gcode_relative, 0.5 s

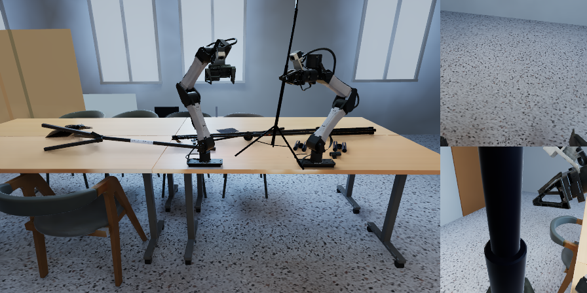R -134 -69 488, -49 87 0, 87 49 1, 15. L -203 202 482, -89 -16 -43, -18 98 0, 91. Camera -1335 174 594, 94 3 -34, 3 -100 -1

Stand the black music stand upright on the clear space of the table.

T1 G91 G1 X57.6 Y-19.9 Z2.3 A0.3 B0.0 C-9.4 S0.0
T2 G91 G1 X0.0 Y0.0 Z0.0 A0.0 B0.0 C0.0 S91.6
